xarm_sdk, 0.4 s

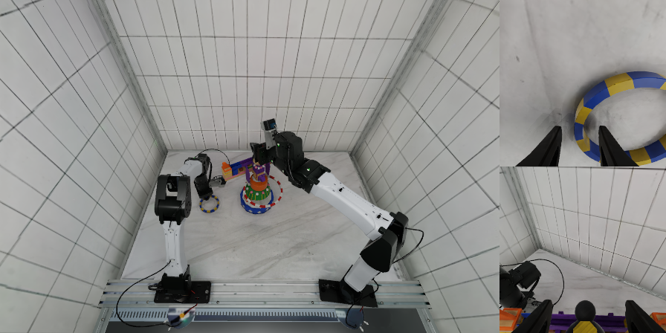R 415 23 390, 85 45 -26, 46 -89 -2, 64. L 418 281 20, 0 0 -100, -90 -43 0, 31. Camera -129 61 893, 65 0 -76, 0 -100 0
right.set_servo_cartesian([415.3, 22.7, 389.6, -176.1, -75.2, 23.8])
right.set_gripper_position(588)
left.set_servo_cartesian([417.9, 280.9, 19.8, -179.9, 0.2, -64.3])
left.set_gripper_position(288)

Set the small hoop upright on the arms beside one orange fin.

right.set_servo_cartesian([415.3, 22.7, 389.7, -176.3, -75.1, 24.1])
right.set_gripper_position(593)
left.set_servo_cartesian([419.6, 280.0, 15.1, -179.6, 0.0, -64.2])
left.set_gripper_position(278)
